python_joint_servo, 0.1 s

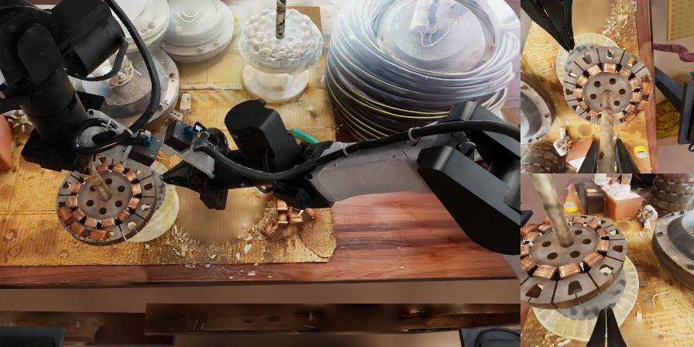R joints 58 133 82 24 -23 -11, 269 149 72, 10 91 -40, 99 -11 0, 0. L joints -36 91 86 -85 -1 67, 228 240 187, 2 1 -100, -98 22 -2, 15. Camera -111 8 751, 50 0 -87, 1 -100 0
right.servo_j([1.008, 2.316, 1.438, 0.417, -0.407, -0.197])
right.gripper.move(0.000)
left.servo_j([-0.622, 1.597, 1.508, -1.480, -0.014, 1.170])
left.gripper.move(0.015)

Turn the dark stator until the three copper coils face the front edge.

right.servo_j([1.008, 2.317, 1.436, 0.391, -0.396, -0.201])
left.servo_j([-0.620, 1.610, 1.526, -1.478, 0.019, 0.790])
left.gripper.move(0.000)
